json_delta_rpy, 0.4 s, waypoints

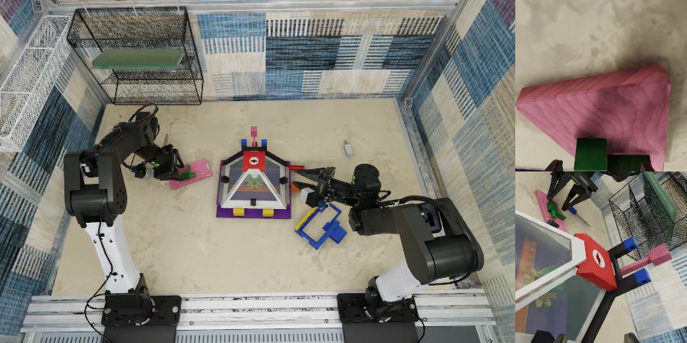R 318 -114 151, 44 89 -13, 57 -17 80, 33. L 410 252 37, 5 -39 -92, 99 13 0, 44. Camera -102 -11 898, 51 1 -86, -1 -100 -2

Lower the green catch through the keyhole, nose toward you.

{"right": {"position": {"x": 0.0, "y": 0.0, "z": 0.1}, "rotation": {"roll": 0.0, "pitch": -0.1, "yaw": 0.0}, "grip": 0.36}, "left": {"position": {"x": -3.2, "y": -4.0, "z": -7.7}, "rotation": {"roll": 0.0, "pitch": 0.5, "yaw": -0.8}}}
